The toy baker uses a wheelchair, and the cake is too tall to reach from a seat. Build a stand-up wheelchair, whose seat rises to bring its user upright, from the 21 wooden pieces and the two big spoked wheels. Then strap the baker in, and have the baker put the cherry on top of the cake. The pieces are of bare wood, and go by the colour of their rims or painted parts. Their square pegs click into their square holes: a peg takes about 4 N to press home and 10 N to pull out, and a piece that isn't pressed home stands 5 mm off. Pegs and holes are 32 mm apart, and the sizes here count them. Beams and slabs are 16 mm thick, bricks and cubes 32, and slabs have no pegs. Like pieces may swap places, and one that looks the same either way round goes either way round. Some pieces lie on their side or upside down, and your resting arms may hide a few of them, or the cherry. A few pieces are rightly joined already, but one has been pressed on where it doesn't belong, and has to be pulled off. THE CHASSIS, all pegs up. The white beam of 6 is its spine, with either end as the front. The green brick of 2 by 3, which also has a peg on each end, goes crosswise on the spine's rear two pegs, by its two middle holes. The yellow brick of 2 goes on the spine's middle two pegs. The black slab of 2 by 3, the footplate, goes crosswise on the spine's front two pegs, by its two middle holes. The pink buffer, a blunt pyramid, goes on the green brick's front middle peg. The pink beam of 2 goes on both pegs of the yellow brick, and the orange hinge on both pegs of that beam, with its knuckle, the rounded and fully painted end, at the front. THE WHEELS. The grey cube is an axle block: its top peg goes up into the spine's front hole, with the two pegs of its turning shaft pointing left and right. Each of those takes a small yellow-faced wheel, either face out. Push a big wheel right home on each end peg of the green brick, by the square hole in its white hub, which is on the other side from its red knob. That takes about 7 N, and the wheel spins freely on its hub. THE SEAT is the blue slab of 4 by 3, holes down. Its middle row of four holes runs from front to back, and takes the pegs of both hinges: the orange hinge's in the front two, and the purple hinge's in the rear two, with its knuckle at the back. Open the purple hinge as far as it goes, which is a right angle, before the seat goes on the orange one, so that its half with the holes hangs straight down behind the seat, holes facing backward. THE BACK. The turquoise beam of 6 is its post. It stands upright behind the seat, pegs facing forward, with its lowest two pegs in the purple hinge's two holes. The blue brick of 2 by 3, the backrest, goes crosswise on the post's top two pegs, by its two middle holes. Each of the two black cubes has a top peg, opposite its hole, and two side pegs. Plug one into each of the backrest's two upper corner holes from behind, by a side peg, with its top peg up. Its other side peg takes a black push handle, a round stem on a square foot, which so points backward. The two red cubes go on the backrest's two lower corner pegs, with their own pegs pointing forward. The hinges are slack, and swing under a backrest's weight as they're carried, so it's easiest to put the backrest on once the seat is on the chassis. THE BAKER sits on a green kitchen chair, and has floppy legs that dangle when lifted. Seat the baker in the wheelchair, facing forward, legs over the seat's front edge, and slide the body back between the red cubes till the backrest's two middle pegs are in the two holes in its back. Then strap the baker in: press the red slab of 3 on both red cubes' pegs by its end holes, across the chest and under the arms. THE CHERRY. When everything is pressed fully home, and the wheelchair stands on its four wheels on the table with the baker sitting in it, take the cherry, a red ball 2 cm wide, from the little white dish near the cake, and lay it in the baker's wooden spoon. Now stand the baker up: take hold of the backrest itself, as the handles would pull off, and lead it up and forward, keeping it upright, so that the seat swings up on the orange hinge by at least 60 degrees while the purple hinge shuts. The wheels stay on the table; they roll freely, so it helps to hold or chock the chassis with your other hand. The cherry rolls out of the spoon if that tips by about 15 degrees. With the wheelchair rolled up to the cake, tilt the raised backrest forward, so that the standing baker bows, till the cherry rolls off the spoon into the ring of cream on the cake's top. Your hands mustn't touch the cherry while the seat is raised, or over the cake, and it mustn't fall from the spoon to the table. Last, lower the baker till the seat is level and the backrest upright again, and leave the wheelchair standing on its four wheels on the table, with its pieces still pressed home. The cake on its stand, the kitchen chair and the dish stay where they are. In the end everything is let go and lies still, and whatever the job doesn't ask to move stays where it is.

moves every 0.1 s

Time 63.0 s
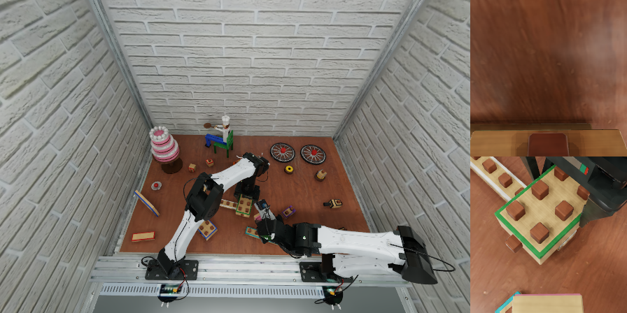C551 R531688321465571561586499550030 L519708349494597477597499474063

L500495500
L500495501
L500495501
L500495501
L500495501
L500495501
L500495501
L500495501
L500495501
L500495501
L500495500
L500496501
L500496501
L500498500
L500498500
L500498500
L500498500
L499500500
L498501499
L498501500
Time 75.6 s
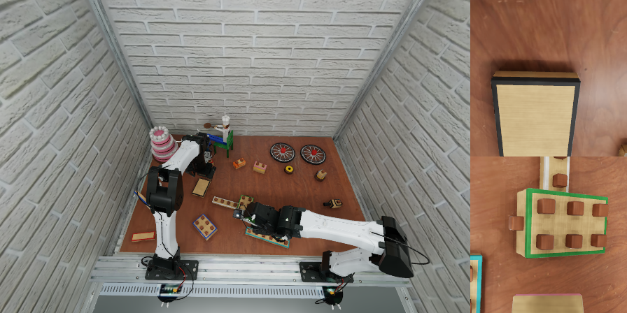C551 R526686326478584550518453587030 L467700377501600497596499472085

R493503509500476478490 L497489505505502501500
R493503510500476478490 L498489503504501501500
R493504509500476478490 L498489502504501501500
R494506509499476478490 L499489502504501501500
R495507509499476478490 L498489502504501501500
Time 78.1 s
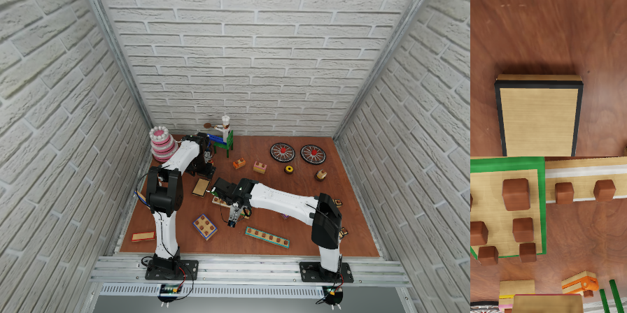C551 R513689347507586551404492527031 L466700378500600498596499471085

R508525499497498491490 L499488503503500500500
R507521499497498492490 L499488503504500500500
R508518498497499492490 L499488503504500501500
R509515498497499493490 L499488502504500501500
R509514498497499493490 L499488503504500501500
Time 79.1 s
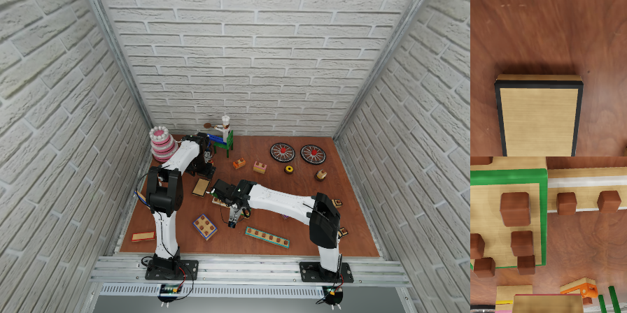C551 R512692347507586551404493526031 L466700378500600498596499471085

R509513497497500493490 L499488503504500501500
R509513497497500493490 L499488503503500500500
R509513497497500493490 L499488503503500500500
R509513498497500493490 L499488503504500500500
R508511498498500494490 L500488503504500501500
R508509498498500494490 L499488503504500501500
R508508498498500495490 L499488503504500500500
R508508497498500495490 L499488503503500500500
R508508497498500495490 L499488503503500500500
R508509498498500495490 L499488503504500500500
R508508497498500495490 L499488503504500501500
R508509497498500495490 L499488503504500501500
R508508498498500495490 L499488503504500500500
R508508498498500495490 L499488503503500500500
R507508498498500495490 L499488503503500500500
R507508498498500495490 L499488503504500500500
R507508498498500495490 L499488503504500501500
R509511497498500495490 L499488502503500501500
R510513497497501494490 L499488503503500500500
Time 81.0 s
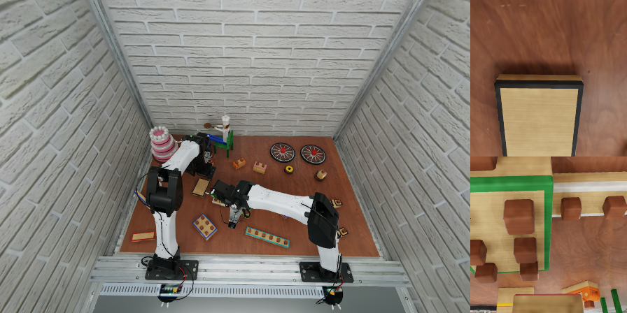C551 R513693347509586550404495526031 L466700378500600498596499471085

R510513497497501495490 L499488503503500500500
R510513498498502495490 L499488503504500500500
R511513498498502496490 L500488503504500501500
R510512498498502496490 L499488503504500501500
R508510498498502497490 L499488503504500500500
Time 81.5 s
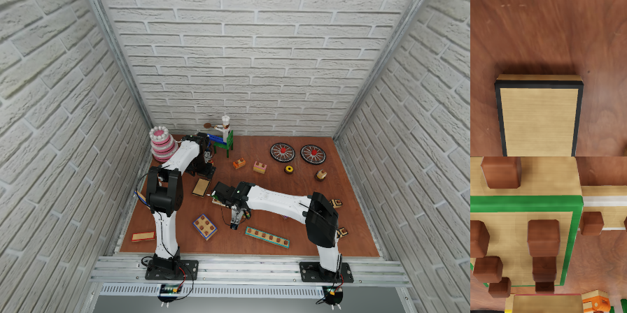C551 R515696347512586549404499527031 L466700378500600498596499471085

R505507499 L499488503503500500500
R504506498 L499488503503500500500
R504506498 L499488503504500500500
R504506498 L499488503504500501500
R504506498 L499488503504500501500
R504506498 L499488503504500500500
R504505499 L499488503503500500500
R504504499 L499488503503500500500
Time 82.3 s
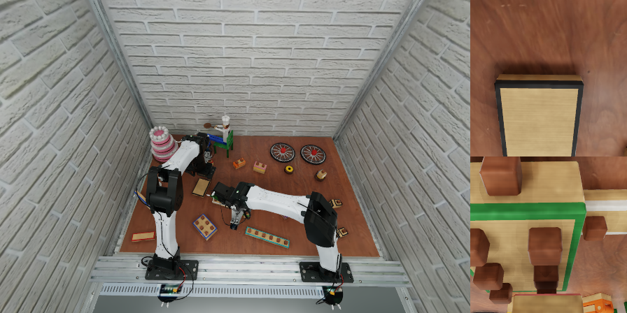C551 R515697347513587548404499528031 L466700378500600498596499471085

R504502499 L500488503504500500500
R504501499 L499488503504500501500
R503501498 L499488503504500501500
R503501498 L499488503504500500500
R503501498 L499488503503500500500
R503501498 L499488503503500500500
R503501498 L499488503504500500500
R503501498 L499488503504500501500
R502501499 L499488503504500501500
L499488503503500500500
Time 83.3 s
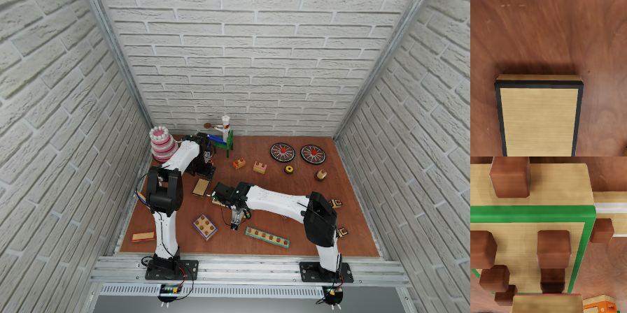C551 R516698347515587548404501528031 L466700378500600498596499471085

L499488503503500500500
L499488503503500500500
L500488503504500501500
L499488503504500501500
L499488503504500500500
L498488503503500500500
R499502500 L499488503503500500500
R498504501 L500488503504500500500
R498504501 L500488502504500501500
R498503501 L499488503504500501500
R498501501 L499488503503500500500
R497500501 L499488503503500500500
R498500501 L499488503503500500500
R498500501 L499488503504500501500
R498500501 L499488503504500501500
R498500501 L499488503504500500500
R497500501 L499488503503500500500
R497500501 L499488503503500500500
R498500500 L499488503504500500500
R498499500 L499488503504500501500
R498499500 L499488503504500501500
R498499500 L499488503503500500500
R498499500 L499488503503500500500
R498499500 L499488503503500500500
R498499500 L500488503504500501500
L499488503504500501500
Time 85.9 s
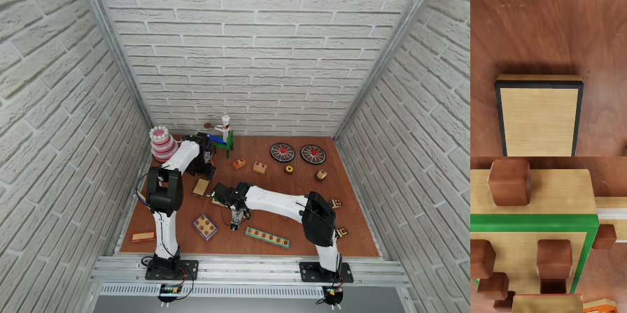C551 R516699347515587548404501528031 L466700378500600498596499471085

L499488503504500500500
L498488503503500500500
L499488503503500500500
L500488503504500500500
L500488503504500501500
L499489503503500501500
L499488503503500501500
R499500501 L499488503503500500500
R498501501 L499488503504500500500
R498502501 L499488503503500500500
R498503501 L499488503503500500500
R499505501 L499488503503500500500
R499506500 L499488503504500501500
R500507500 L499488503504500501500
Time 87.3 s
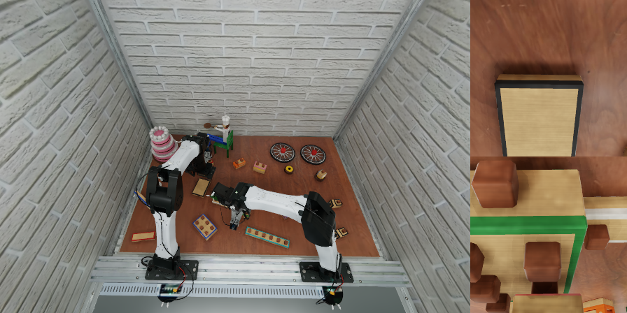C551 R515699347514587548404500528031 L466700378500600498596499471085

R501509499 L499488503504500501500
R502510498 L499488503503500500500
R503510498 L499488503503500500500
R503510498 L499488503503500500500
R504510497 L499488503504500500500
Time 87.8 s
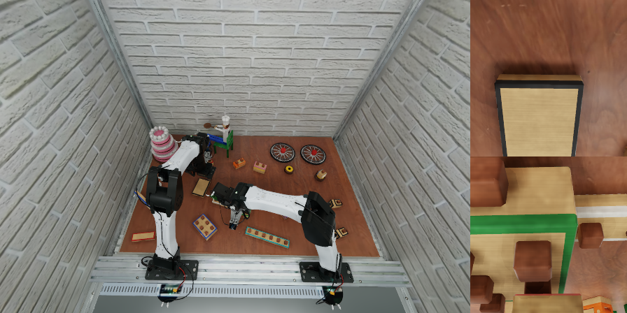C551 R514699348513586549404499528031 L466700378500600498596499471085

R504511497 L499488503504500501500
R504511497 L500489502503500500500
R504511497 L500489502503500500500
R504511496 L499490502503500500500
R504511496 L499490502503500500500
R504511496 L499490502503500500500
R504511496 L500490502503500500500
R504510496 L500490502503500500500
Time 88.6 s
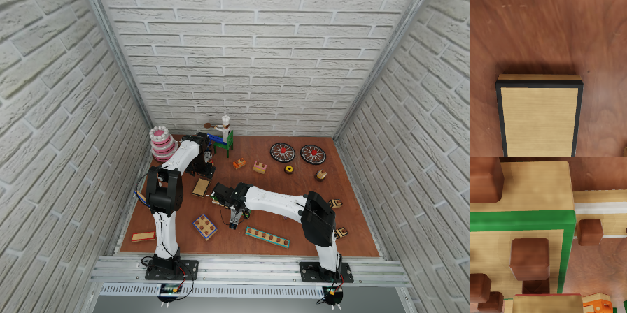C551 R514699348513585550404498529030 L466700378500600498596499471085

R504510495497500498490 L500490502503500500500
R504510495497500498490 L499490502503500500500
R504510495497500498490 L499490502503500500500
R504510495497500498490 L500491502
R504510495497500498490 L500493502
R504510495497500498490 L500494502
R504510495497500498490 L500494502
R504510495497500498490 L500493502
R504510495497500498490 L500494502
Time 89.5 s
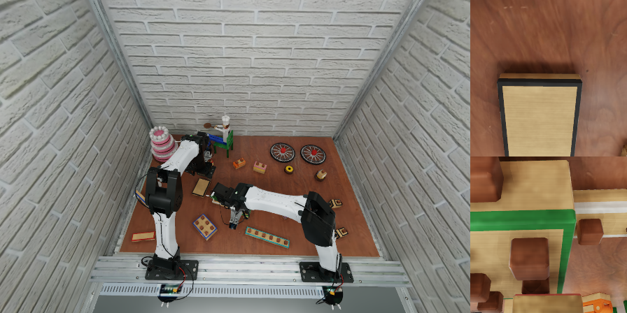C551 R514699348513585551404498529030 L466699378500600499596499471085

R504510495497500498490 L499494502
R504510495497500498490 L499495502
R504510495497500498490 L500496501
R504510495497500498490 L500496501
R504510495497500498490 L500496501
R504510495497500498490 L499496501
R505502496497500498490 L499496501
R505493496497500498490 L500496501
R505487496497500498490 L500497501
R504481496497500499490 L500497501
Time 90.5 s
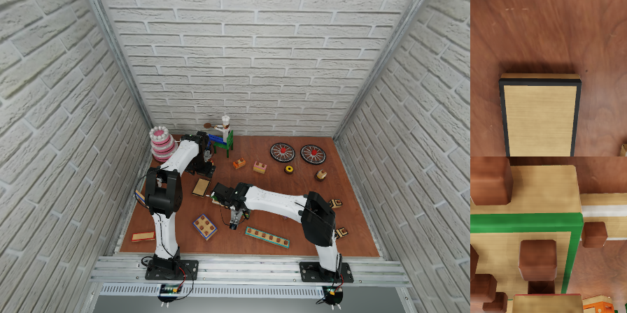C551 R515699348514586549404500528030 L466698378500600500596500471085

R503480497 L499497501
R501482499 L500497501
R502488499 L500498501
R501492500 L500498501
R500492501 L499498501
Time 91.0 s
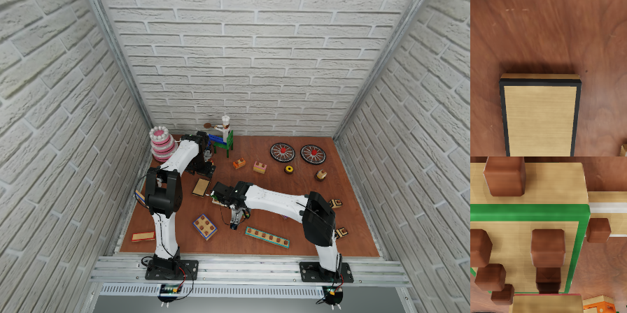C551 R515697347515587547404501528030 L466698378501600500596500471085

R500494501 L499498501
R500497501 L500498501
R500497501 L500498501
R500497501 L500497501
R500495501 L499498501
R500494501 L500498500
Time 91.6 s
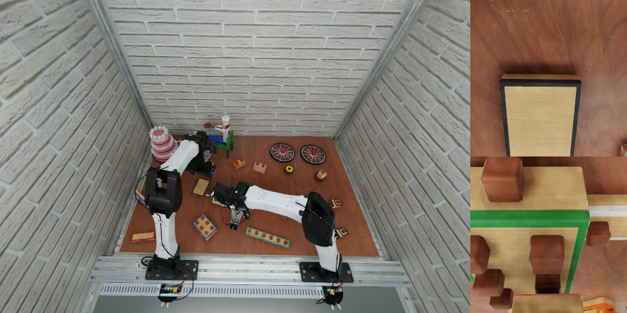C551 R515698347515587547404501528031 L466698378501600500596500471085

R500494501 L500498500
R500494501
R500494501 L499498500
R500494501 L499498500
R500494501 L499498500
R500494501
R500494501
R500494501
R500494501
R500494501
R500494500
R500495500
R500495500
R500495500
R500495500
R500495500
R500495500
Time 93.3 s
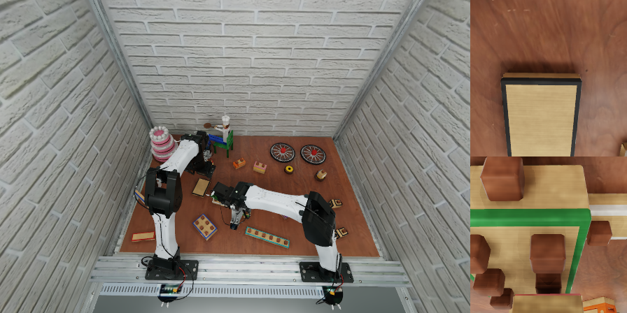C551 R515698347515587547404501529031 L466697378500600501596500471085

R500495500
R500496500
R500498500
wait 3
R499502500
R498503500
R498503500
R498503500
R498503500
R498503500
R498503500
R498503500
R499503500
R499503500
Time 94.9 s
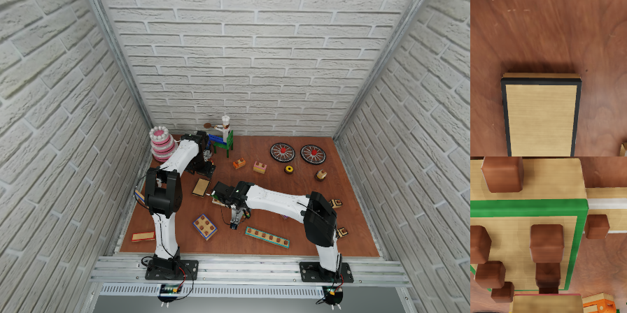C551 R515697347514587548404500529031 L466697378500600501596500471085

R500503500
R500503500
R500503500
R500503500
R500503500
R500503500
R500503500
R500503500
R500503500
R500503500
R500503500
R501503500
R501503500
R501503500
R501503499
R501503499
R501503499
R502505499
R502507498
R502506498
R503507498
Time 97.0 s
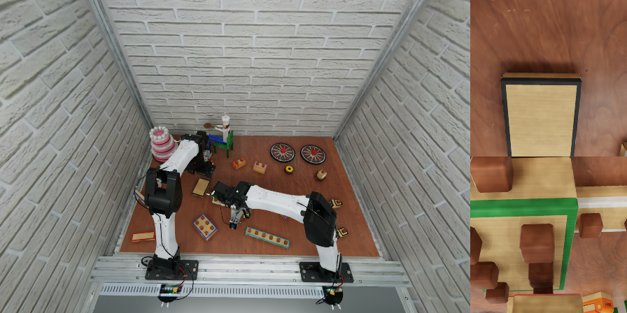C551 R515697347513587548404498529031 L466697378500600501596500471085

R504506498
R504506498
R504506498
R505506498
R505506498
R504506498
R504505498
R504505498
R504505498
R504505498
R504505498
R503504498
R502503499
hold
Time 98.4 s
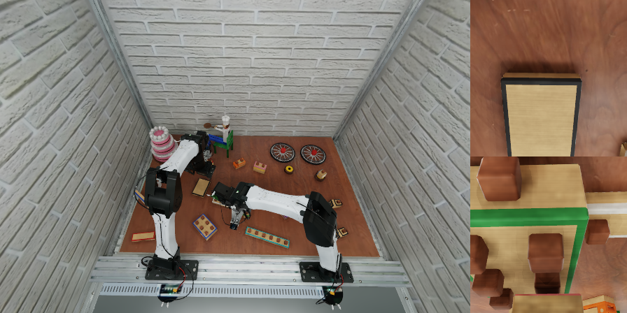C551 R515698347514587548404499529031 L466697378500600501596500471085

R501502500
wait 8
R500502500
R500503500
R500504500
R500504500
R499503500
R499503500
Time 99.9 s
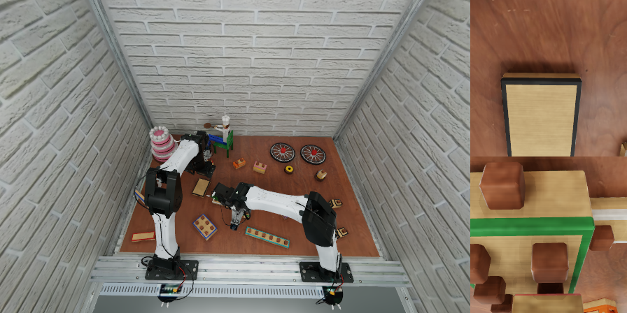C551 R516699347514587548404500529031 L466697378500600501596500471085

R499504500
R500505501
R500507500
R500508500
R500509499
R500510498
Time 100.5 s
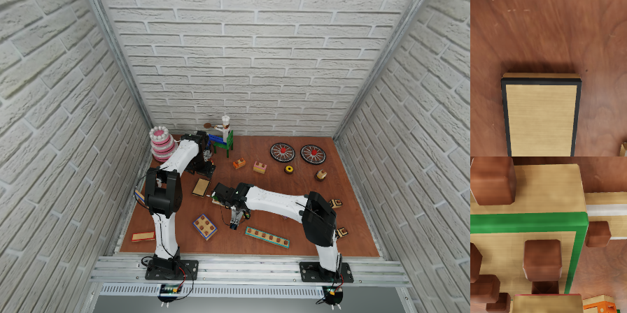C551 R515699348514586550404499529030 L466697378500600501596500471085

R500510497
R501510497
R501510496
R501510496497499499490
R501510496497499499490
R501510496497499499490
R501510496497499499490
R501510496497499499490
R501502497497499499490
R501493497497499499490
R501487497497499499490
R501481497497499499490
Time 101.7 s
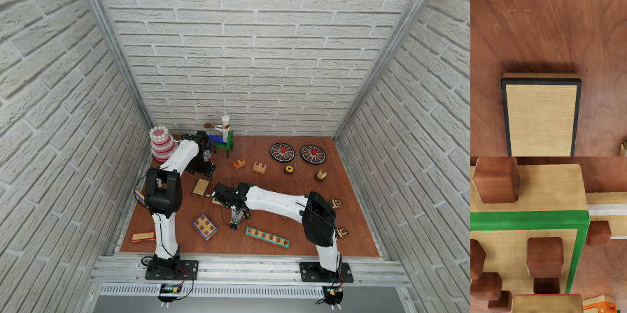C551 R515698347514586549404499529030 L466697378500600501596500471085

R500481498
R500485498
R501493498
R500498499
R499497500
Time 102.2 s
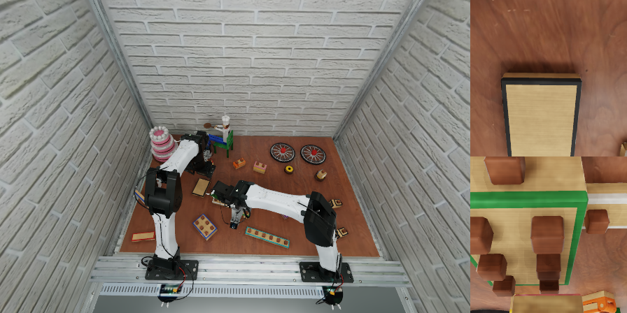C551 R516696347515587548404500529031 L466697378500600501596500471085

R499500500
R499503499
R499503499
R499502499
R498500500
R498499500
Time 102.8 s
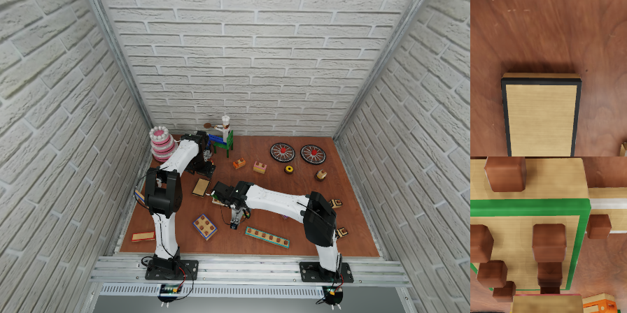C551 R516697347515587548404500529031 L466697378500600501596500471085

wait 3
R499501500
R498503499
R499503499
R500502499
hold
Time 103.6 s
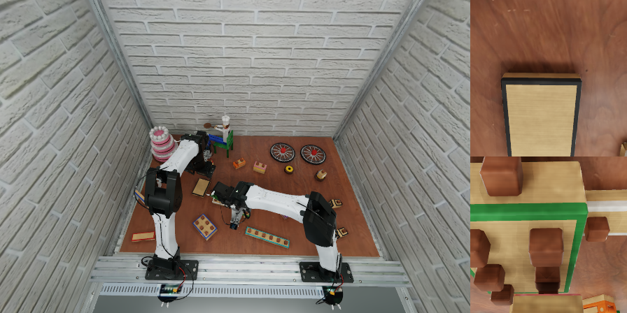C551 R515697347514587548404500529031 L466697378500600501596500471085

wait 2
R500503500
R500504500
R500504500
R500503500
R499502500
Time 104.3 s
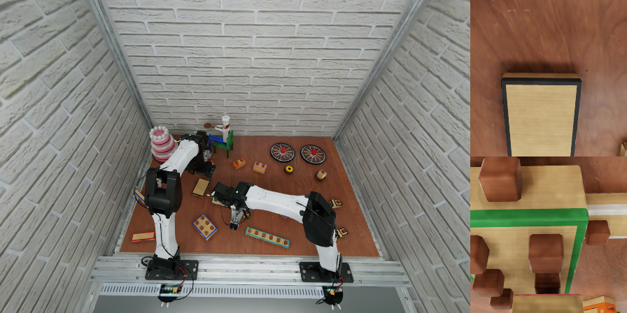C551 R515698347514587548404500529031 L466697378500600501596500471085

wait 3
R500502500
R500503500
R500503500
R500504500
R500504500
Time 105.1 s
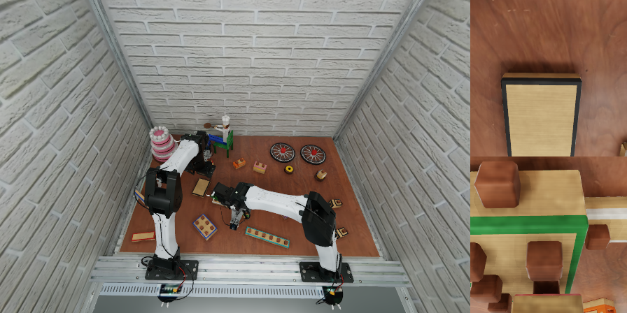C551 R515699347514587548404500529031 L466697378500600501596500471085

R500504500
R501504500
R501505500
R501507499
R501509499
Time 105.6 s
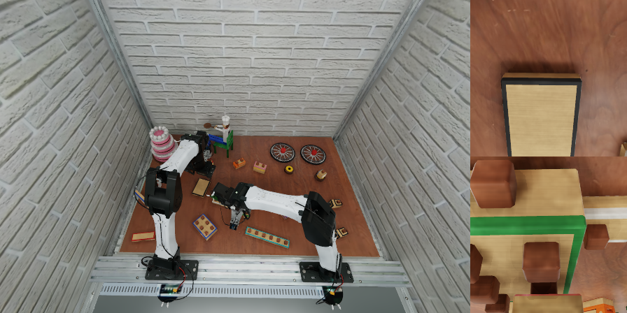C551 R515699348514586549404499529031 L466697378500600501596500471085

R501510498
R502510498
R502510497
R502510496
R502510496
R502510496
R502510496
R502510496
R502510496
R502510496
R503502497
R503493497
R503487497
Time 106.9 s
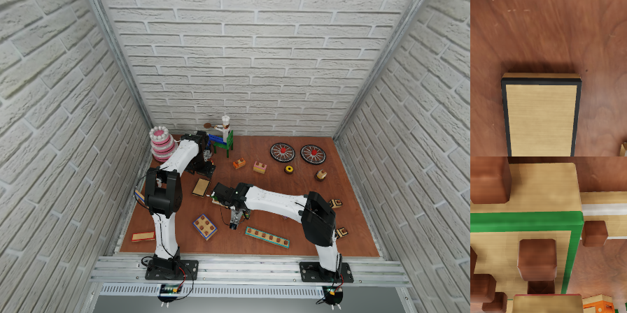C551 R515699348514586549404499529030 L466697378500600501596500471085

R502481497
R501481498
R501484499
R502492499
R502496499
